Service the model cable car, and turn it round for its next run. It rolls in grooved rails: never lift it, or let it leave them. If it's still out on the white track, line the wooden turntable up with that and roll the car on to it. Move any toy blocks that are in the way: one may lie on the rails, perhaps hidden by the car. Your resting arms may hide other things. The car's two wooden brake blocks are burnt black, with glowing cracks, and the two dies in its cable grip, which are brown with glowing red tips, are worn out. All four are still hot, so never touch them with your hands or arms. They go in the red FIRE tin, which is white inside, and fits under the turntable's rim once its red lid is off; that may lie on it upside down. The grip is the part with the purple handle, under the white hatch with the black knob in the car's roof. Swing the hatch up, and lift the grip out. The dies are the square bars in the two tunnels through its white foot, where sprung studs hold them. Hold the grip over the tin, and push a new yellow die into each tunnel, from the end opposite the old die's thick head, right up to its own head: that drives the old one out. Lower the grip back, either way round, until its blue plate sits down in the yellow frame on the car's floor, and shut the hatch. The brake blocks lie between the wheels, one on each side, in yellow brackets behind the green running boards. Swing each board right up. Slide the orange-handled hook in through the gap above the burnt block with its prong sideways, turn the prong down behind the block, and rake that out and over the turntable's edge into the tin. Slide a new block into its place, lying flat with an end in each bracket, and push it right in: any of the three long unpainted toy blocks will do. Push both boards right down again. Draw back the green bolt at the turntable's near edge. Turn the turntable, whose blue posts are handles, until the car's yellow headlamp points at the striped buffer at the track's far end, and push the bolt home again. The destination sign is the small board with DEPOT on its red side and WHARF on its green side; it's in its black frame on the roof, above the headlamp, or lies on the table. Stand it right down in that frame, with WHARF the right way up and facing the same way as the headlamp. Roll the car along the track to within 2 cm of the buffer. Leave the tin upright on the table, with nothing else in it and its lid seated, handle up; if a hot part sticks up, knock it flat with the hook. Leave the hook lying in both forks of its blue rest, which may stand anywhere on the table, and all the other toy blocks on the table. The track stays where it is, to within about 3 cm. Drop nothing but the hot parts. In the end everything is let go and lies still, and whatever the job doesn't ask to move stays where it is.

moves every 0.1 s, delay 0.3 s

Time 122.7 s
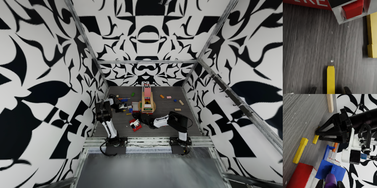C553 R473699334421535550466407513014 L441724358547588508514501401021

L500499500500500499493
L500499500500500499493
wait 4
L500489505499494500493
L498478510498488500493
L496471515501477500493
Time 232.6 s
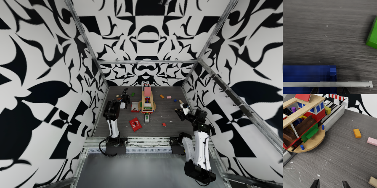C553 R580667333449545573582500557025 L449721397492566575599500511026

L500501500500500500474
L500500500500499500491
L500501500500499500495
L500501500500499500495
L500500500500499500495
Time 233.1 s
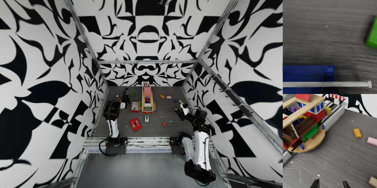C553 R580668333449545573582500557025 L449721397492566575599500510006

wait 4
L499500499499500500495
L499499498
L497496497498497500495
L494493497498495500495
L493493496498490500495
L493494495498485500495
L493494497498480500495
L494494499498476500495
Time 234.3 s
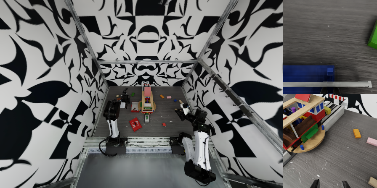C553 R580667334449545573582500557025 L449721397490567574599500513006

L493495502499473501495
L492496503500470502495
L490496502500469502495
L488496500499468503495
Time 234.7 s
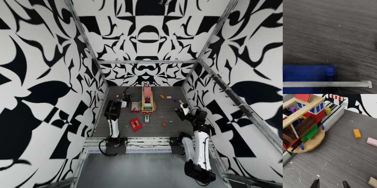C553 R580667334449545573582500557025 L448721397478569569595500530006

L486496497498468503495
L485497494497468504495
L485497492497469504495
L485497492496469505495
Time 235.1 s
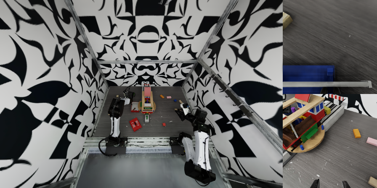C553 R580667334449545573582500557025 L449721402461569561583499555006

L487496495497472505495
L488497497497475505495
L489498497498480505495
L488499497498484504495
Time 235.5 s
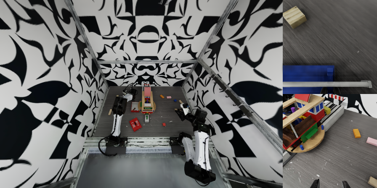C553 R580667334449545573582500557025 L448721406446569548564497577006

L490501493497489504495
L491502492496493503495
L494503490496496503495
L494504489495498503495
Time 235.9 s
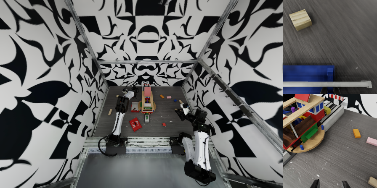C553 R580667334449545573582500557025 L447720411437567539548495587006

L495504488495498503495
L495504488495499503495
L495504489495499503495
L495504488494499503495
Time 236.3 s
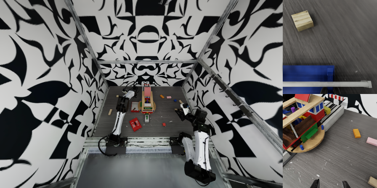C553 R580667334449545573582500557025 L446720412435567537545494589006

L495504488494499503495
L495504489494499503495
L496503491495499503495
L497502494497500502495
L498501496
